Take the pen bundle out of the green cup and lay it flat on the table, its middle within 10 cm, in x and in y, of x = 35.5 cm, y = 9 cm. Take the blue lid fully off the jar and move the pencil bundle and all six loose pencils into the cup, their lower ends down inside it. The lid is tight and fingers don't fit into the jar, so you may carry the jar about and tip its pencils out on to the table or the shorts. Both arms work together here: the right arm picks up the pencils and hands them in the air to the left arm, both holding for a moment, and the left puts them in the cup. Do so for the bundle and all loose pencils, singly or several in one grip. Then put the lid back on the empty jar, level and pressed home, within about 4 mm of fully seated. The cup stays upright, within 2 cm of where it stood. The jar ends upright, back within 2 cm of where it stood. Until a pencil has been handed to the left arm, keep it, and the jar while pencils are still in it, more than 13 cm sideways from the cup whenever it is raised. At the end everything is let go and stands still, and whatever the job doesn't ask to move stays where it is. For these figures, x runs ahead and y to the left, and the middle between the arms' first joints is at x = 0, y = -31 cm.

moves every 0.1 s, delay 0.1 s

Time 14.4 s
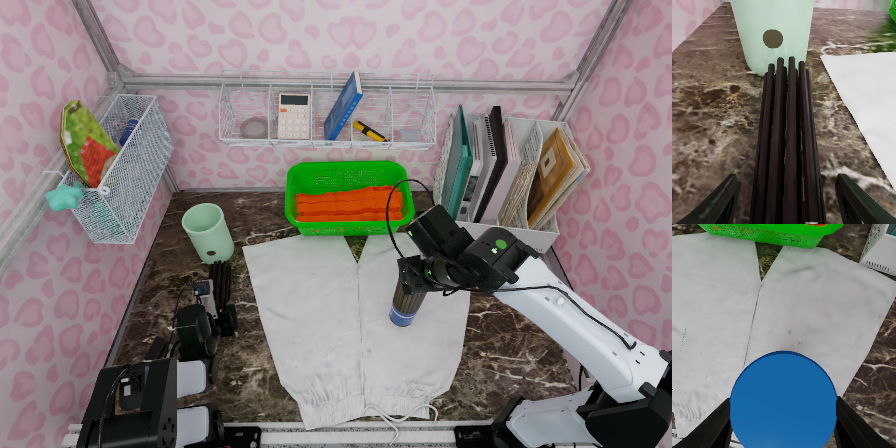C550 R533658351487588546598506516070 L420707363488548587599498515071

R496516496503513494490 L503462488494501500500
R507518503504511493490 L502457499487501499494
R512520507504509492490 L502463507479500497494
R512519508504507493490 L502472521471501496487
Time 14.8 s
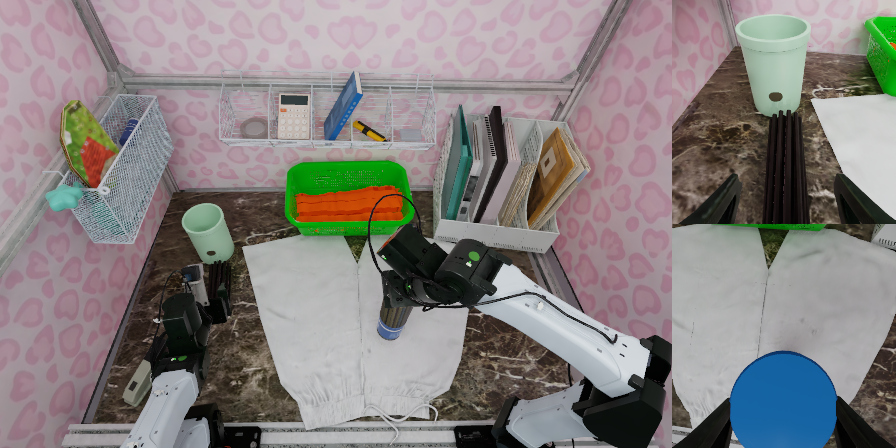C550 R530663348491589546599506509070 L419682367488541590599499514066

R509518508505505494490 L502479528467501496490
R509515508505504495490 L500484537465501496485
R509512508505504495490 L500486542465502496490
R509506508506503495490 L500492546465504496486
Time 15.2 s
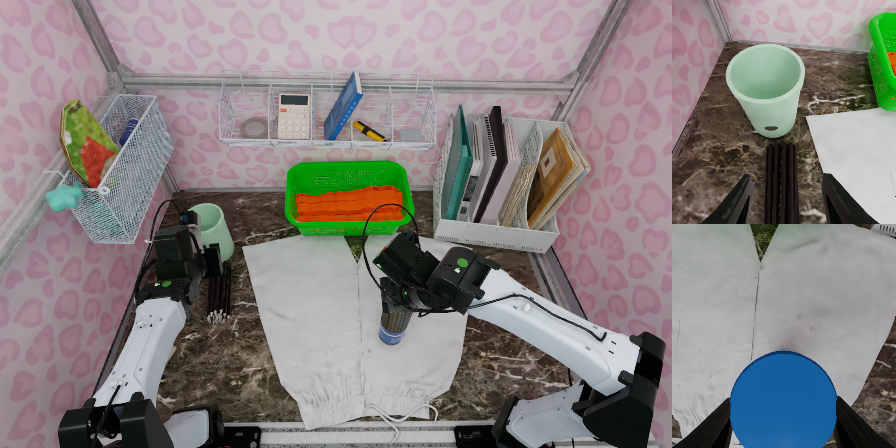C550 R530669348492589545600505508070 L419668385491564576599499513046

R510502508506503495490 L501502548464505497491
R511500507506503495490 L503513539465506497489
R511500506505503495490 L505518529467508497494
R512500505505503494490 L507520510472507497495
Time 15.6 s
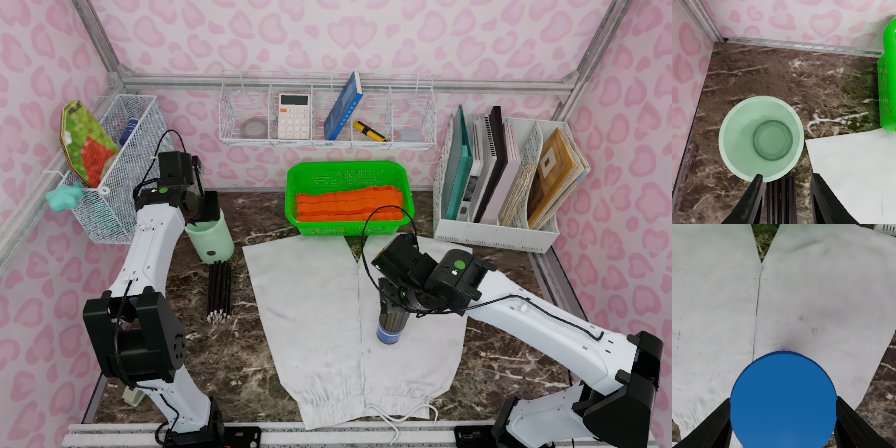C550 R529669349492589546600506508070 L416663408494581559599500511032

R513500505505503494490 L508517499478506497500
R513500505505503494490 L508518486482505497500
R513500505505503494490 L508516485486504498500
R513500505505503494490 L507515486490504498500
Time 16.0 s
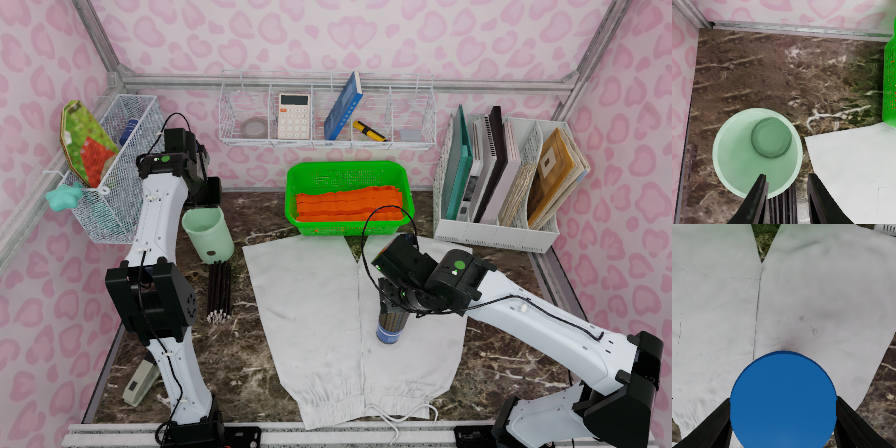C550 R529669349491589546600506507070 L417664410496587548600500509030

R513500505505503494490 L506514490492504498500
R511500505504503494490 L506513493493503498500
R509500504503502495490 L505512494494503499500
R506500503502501497490 L505512495494503499500
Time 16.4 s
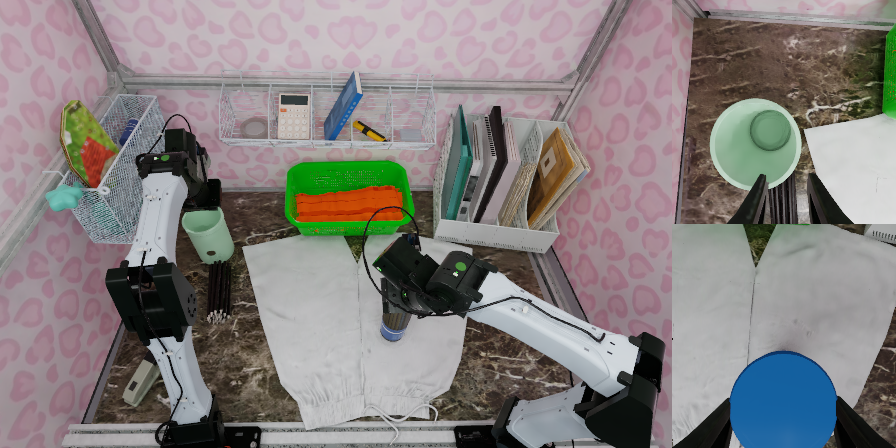C550 R531669350495587548600503506070 L417665409497588547600500508030

R505500502 L505512495494503499500
R504500501 L505512495495503499500
R504500501 L505511496495503499500
R504500501 L505511496495503499500
R504500502 L505511496495503499500
R503500502 L505511496495503499500
R503500502 L505511496495503499500
R503500502 L504511496495502499500
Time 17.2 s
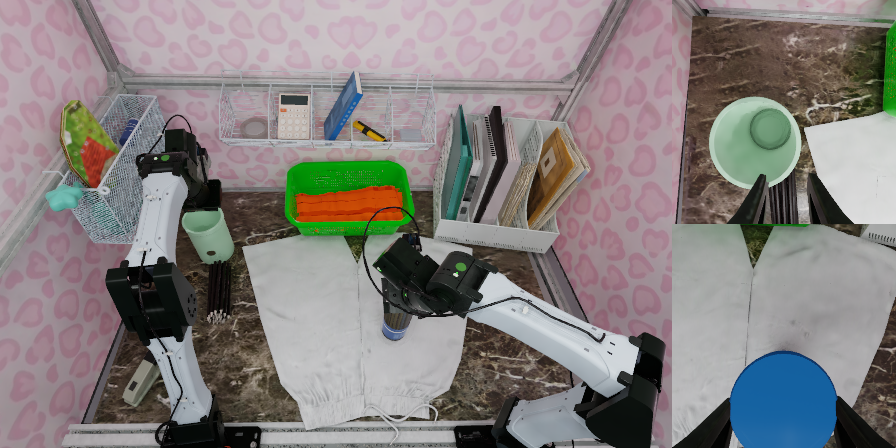C550 R531669350495587549600502506070 L417665409497589546600500507030

R503500502 L503509497496501499500
R503500502 L502505498
R503500501 L501502499
R503500501
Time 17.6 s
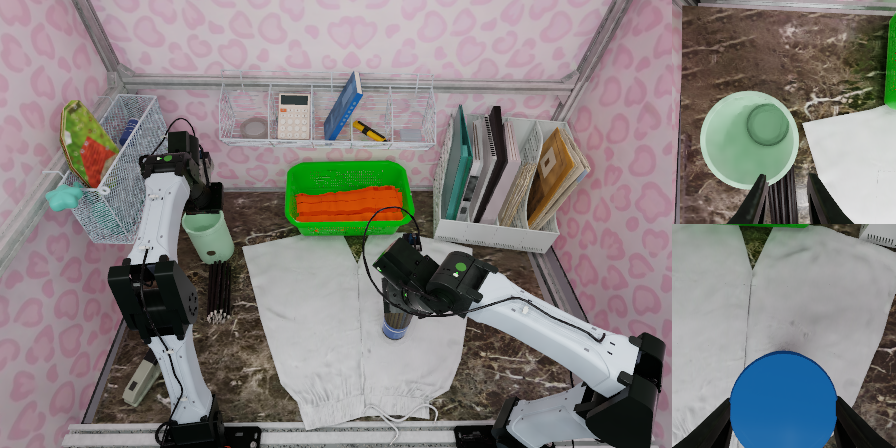C550 R532669350496587549600502505070 L418667408498590543600499506030

R502500501
hold
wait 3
R501502500 L502507503499500499500
R501503500 L503514506498500499500
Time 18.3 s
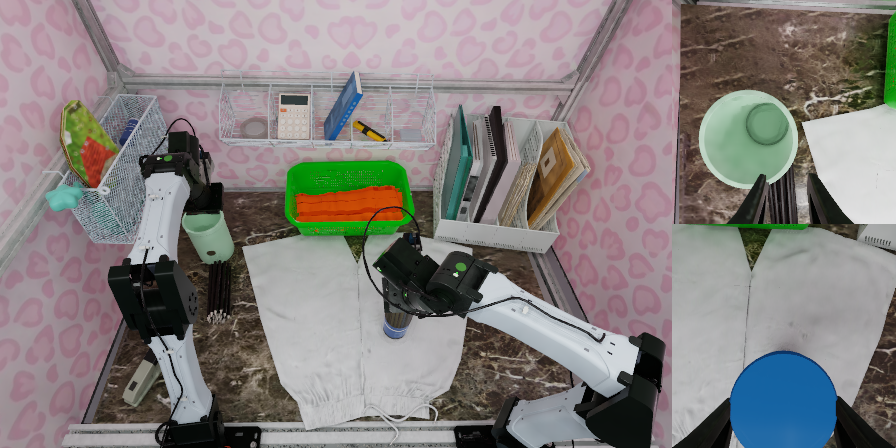C550 R532669350496587550600501505070 L418668408498591542600499506030

R501504500 L504523510497500500500
R501505500 L505529513
R500504500 L503528511
R500504499 L501526508500499500500
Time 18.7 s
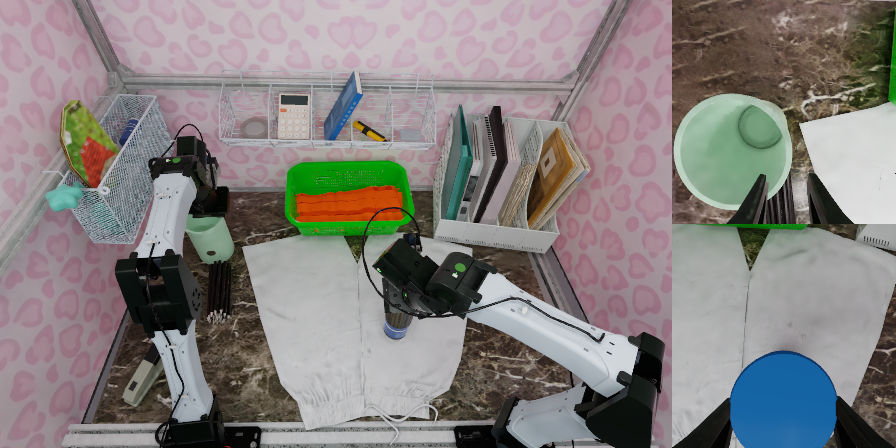C550 R532670350497587550600501505070 L421676410500592538600499504030

R500503499 L498522505
R500503499 L497519506
R500504499 L497517504
R500503499 L497514504502498500500
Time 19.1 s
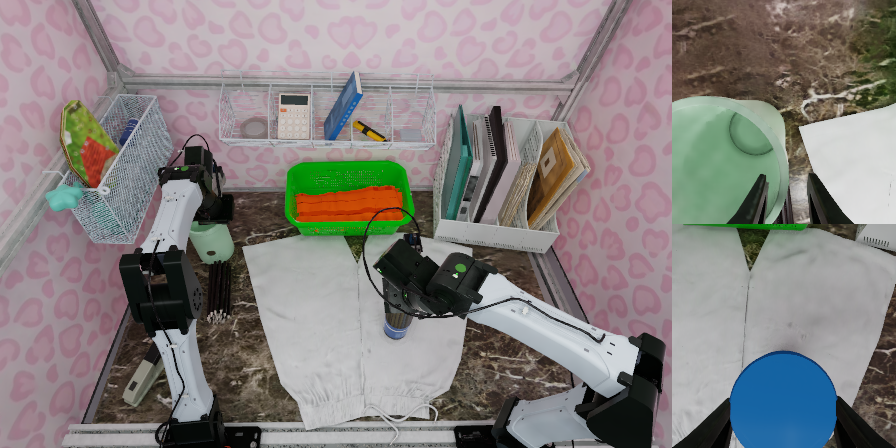C550 R532670350497587550600501505070 L421683411500593537600499503030

R500503499 L497507503503498500495
R500503499 L497504501
R500503499 L497501499501498500472
R500503499 L498498499501498500474
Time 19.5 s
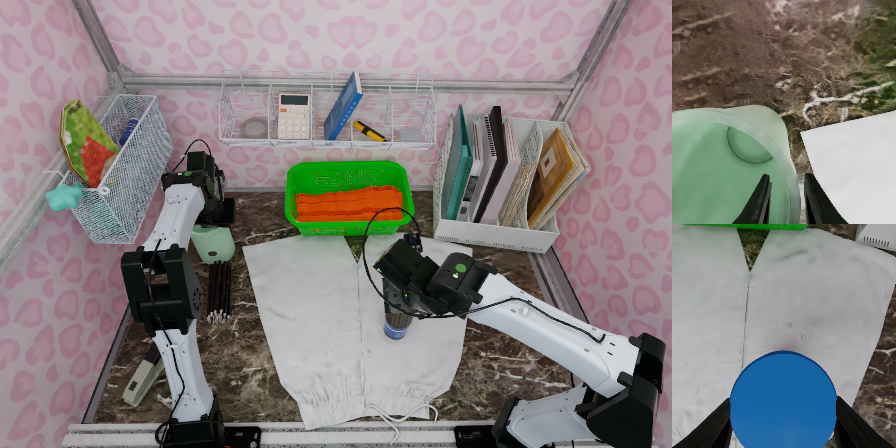C550 R532670350497586550600501505070 L421685412500592538600498504012

R500503499 L498498498501498500488
R500503499 L497498499501498501487
R500503499 L497498499501498501487
R500503499 L497497499
R500503499 L497498499
R500503499 L497493499
R500503499 L497489499
R500503499 L496486502
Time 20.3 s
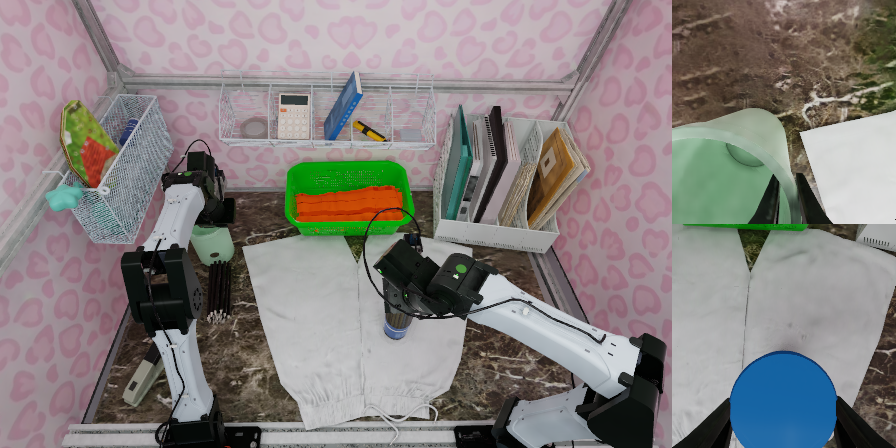C550 R532670350496586550600501505070 L421685411500593538600498504013

R500503499 L495484507
R499503499 L494486513503498501490
R499503499 L493492515
R500503499 L493496513
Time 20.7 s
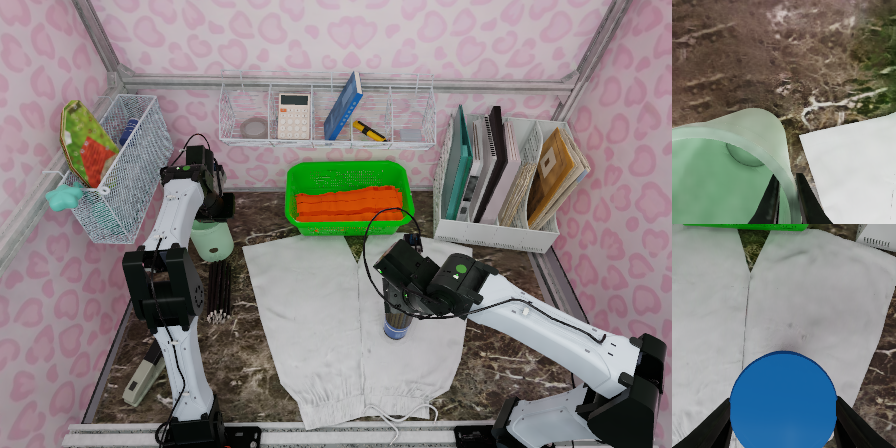C550 R532670350496586550600501505070 L420682414500592539600498504013

R500503499 L494498514
R500502499 L495499510
R500502499 L495501506
R499502499 L496501503
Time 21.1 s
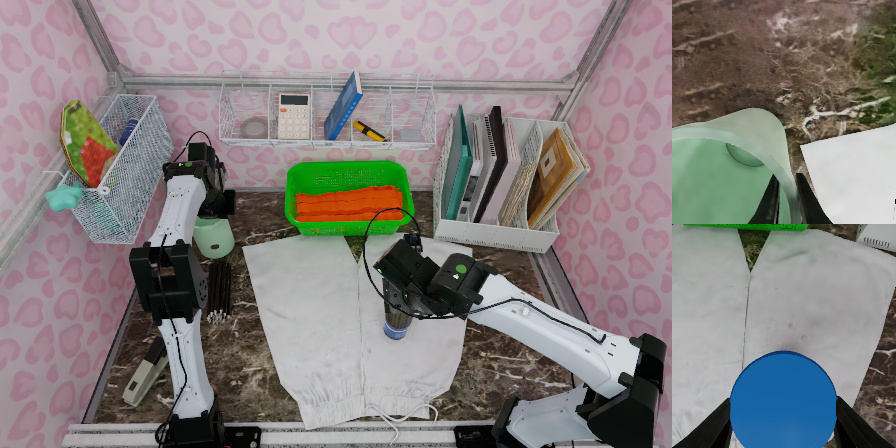C550 R532670350496586550600501505070 L420684417500593538600498504013

R499503498 L496502503
R499502499 L496502503
R500502499 L496501503
R500502499 L496498503
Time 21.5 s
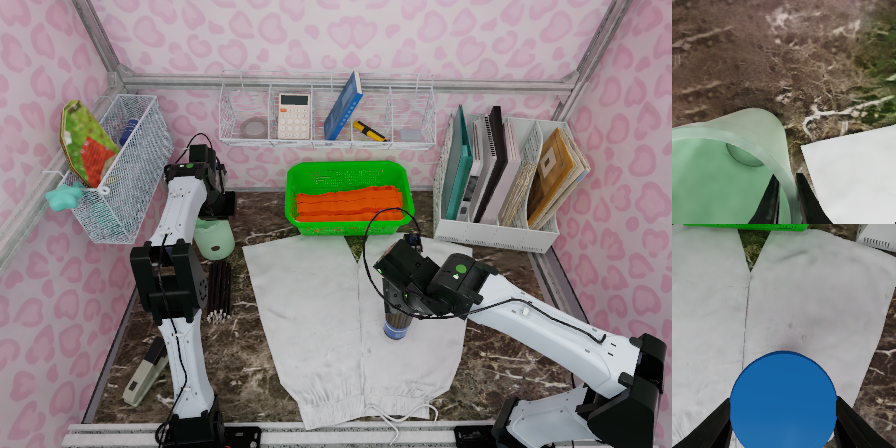C550 R532670350496586550600501505070 L420685417500593537600498504013

R500503499 L496498503
R500502499 L496498503502499501515
R500503499 L496498503502499501515
R500503498 L496498503502499500513
R500502498 L496498502
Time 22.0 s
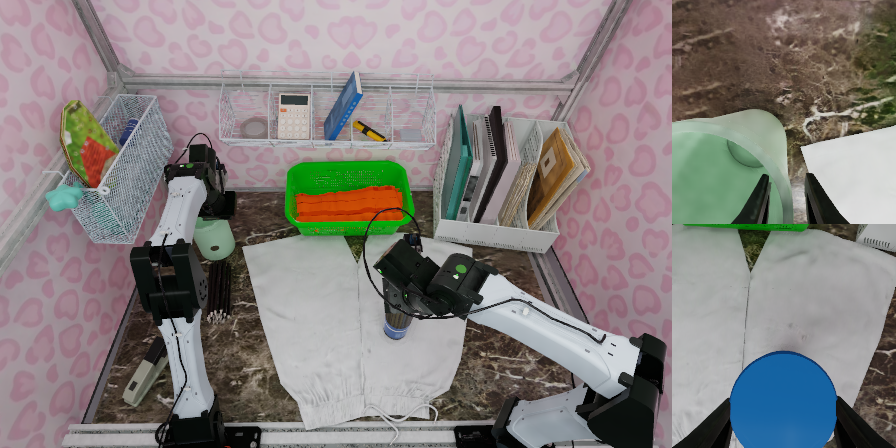C550 R532670351496586551600501505070 L420685418500593538600498504027

R500503498 L497498502
R500502499 L496498502
R500502499 L496490502
R500502499 L496483502
R500502498 L497472500502499501500
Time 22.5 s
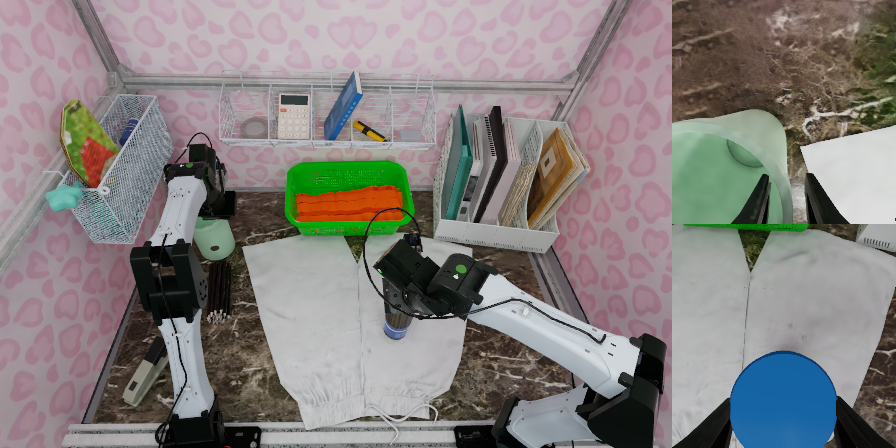C550 R532670351496586551600501505070 L420683418500592539600498504027

R500503498 L497467495
R500502499 L499465485502499500500
R500503499 L501467477502499500500
R500503499 L501474475
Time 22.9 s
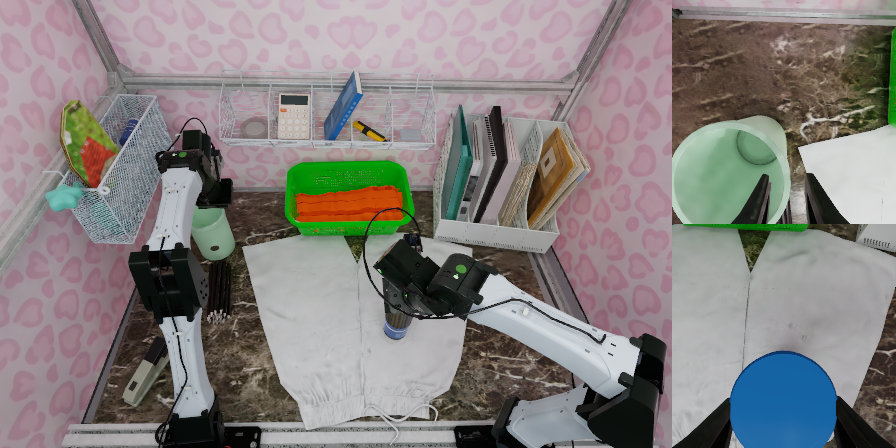C550 R532670351496586551600501505070 L420675418500591541600499504027

R499502498 L501468479504499500500
R500502498 L499470487505498501500
R500503498 L499479490504498500500
R500502499 L498486493
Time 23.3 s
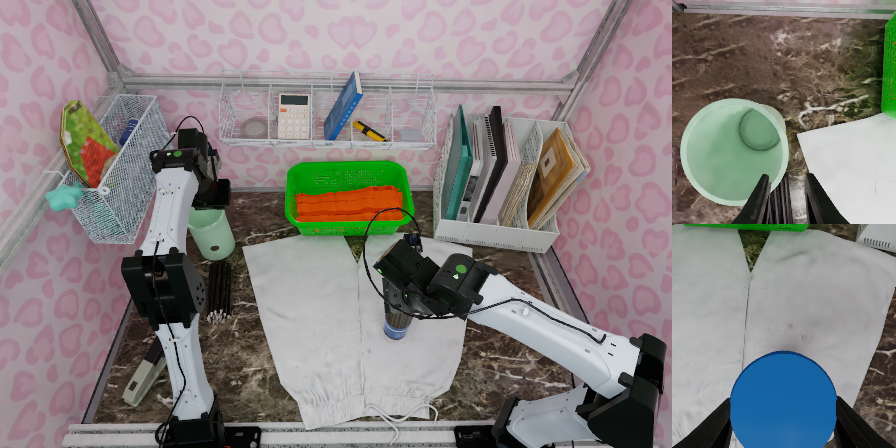C550 R532670351496586551600501505070 L420670414500591542600499504027

R500503499 L497489493
R500502499 L498488494
R500502499 L498487494
R500502498 L498486495503499500500
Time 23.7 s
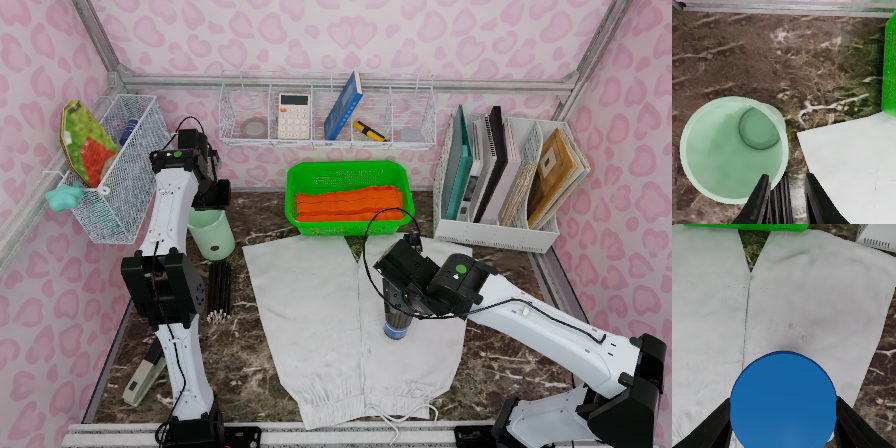C550 R532670351496586551600501505070 L421671413500591541600498504027

R500503498 L498486495503499500500
R500503498 L498485495503499500500
R500503499 L499486495503499500500
R500502499 L499486495503499500500
R500502499 L498485495503499500500
R500502498 L498485495503499500500
R500503498 L498485495503498500500
R500502498 L499485496503499500500
R500502498 L499485496503499500500
R500502499 L498485496504499501500
R500502499 L498485496504499501500
R500502499 L498485497504498501500
R500502498 L497484497504498500500
R500502498 L497484497504498500500
R500502498 L497484497504498501500
R500502499 L498484497504499501500
R500502499 L497484497504498501500
R500502499 L496484497504498501500
R500502498 L501483489507500500500
R500502498 L506482481509502500500
R500502498 L519479464516506500500
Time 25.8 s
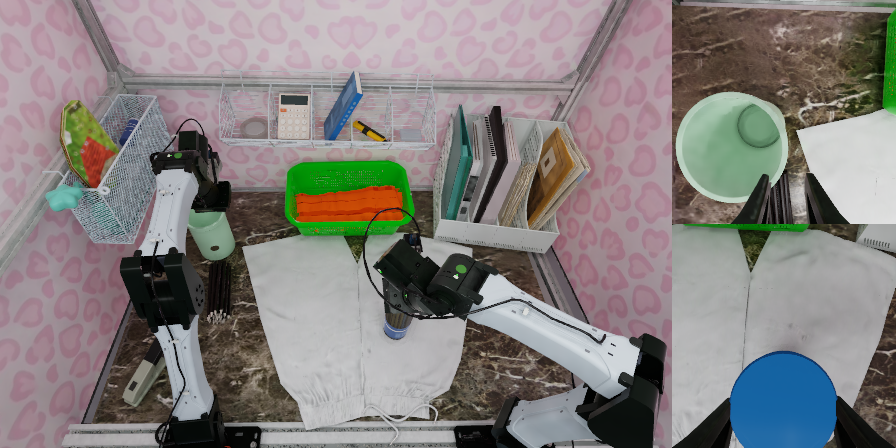C550 R532670351496586551600501505070 L421673409500592539600498504027

R500502499 L531470457525510500500
R500502499 L544471452531512499512
R500502499 L551471458536513497512
R500502498 L555481463536512496520
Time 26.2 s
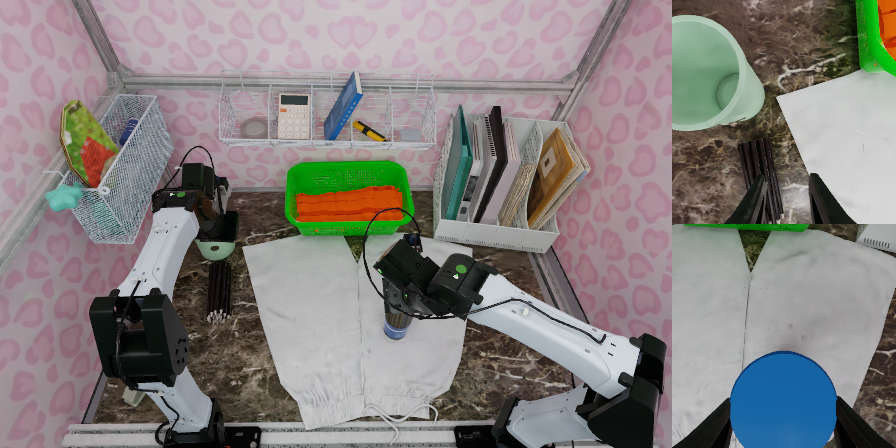C550 R532670351496586551600501505070 L434672388507585553600497491038

R500502499 L557490464534510494514
R500502499 L558493463533508493521
R500502499 L556492462532506492515
R500502498 L554489462532504491520
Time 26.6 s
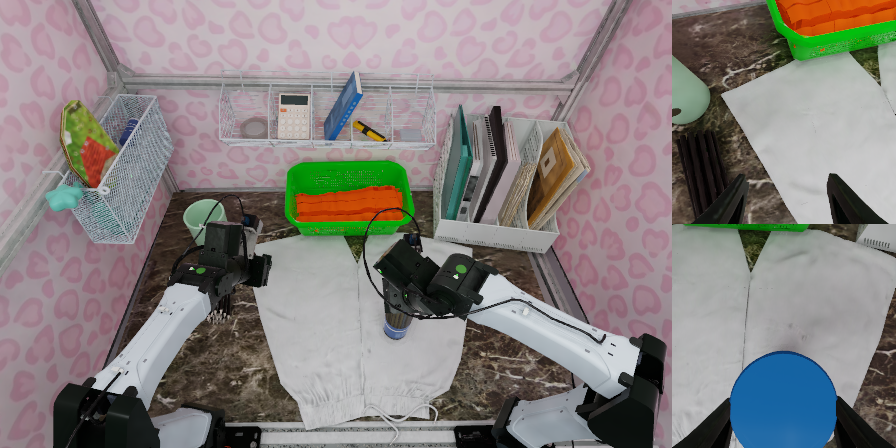C550 R532670351496586551600501505070 L456678369523569568596497471066

R500502499 L552489462532502490513
R500502499 L552493463530500489515
R500502499 L551495465528498488509
R500502498 L551497469526495486510
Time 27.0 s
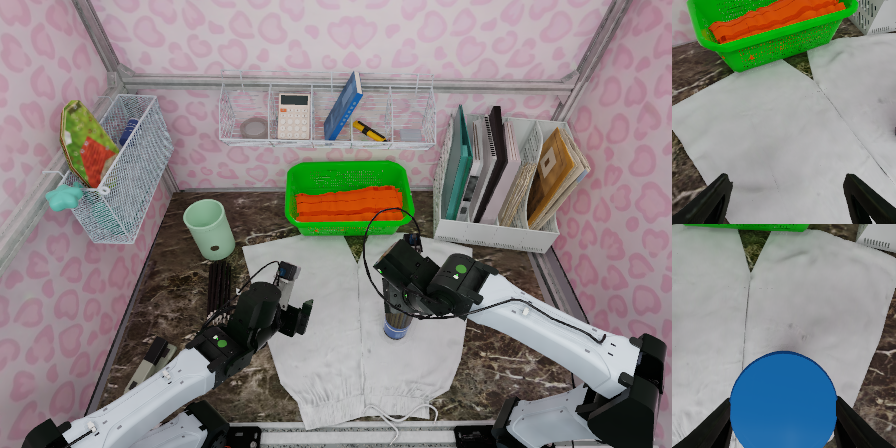C550 R532670351496586551600501505070 L479683350539551577589502454087

R500502499 L551496473524493484505
R500502499 L552497477522491482500
R500502499 L554497479521491481500
R500502499 L555495482520491478500
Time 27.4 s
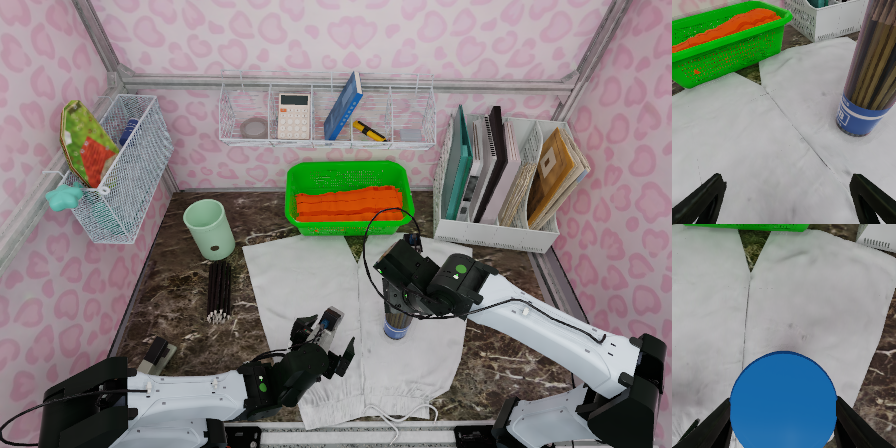C550 R532670351496586551600501505070 L501694336546539580584511447092

R500502499 L556489485519492474500
R500502499 L553480500518492472500
R500502498 L549473511517493472500
R500502499 L532469517514493475500
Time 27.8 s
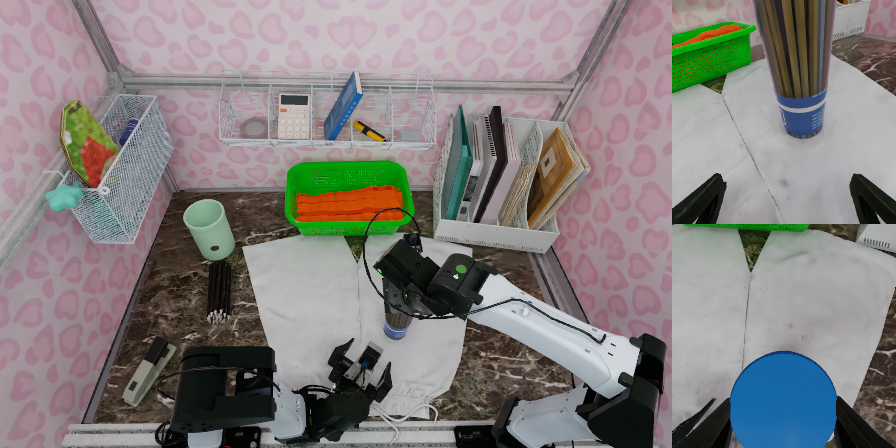C550 R532670351496586551600501505070 L521702331550521584584511447092

R500502499 L518471517511494480500
R500502499 L503473514507494485500
R500502498 L497478510504495489500
R500502499 L494484507503495493500
